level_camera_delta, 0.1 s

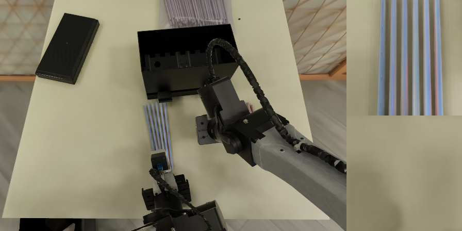R 117 590 207, -7 92 38, 99 2 14, 23. L -1 601 103, -12 55 83, 98 -7 19, 4. Camera 641, 4 93 37, 100 -4 0

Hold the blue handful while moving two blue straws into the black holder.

R430500502496507499501 L504510506505499503499
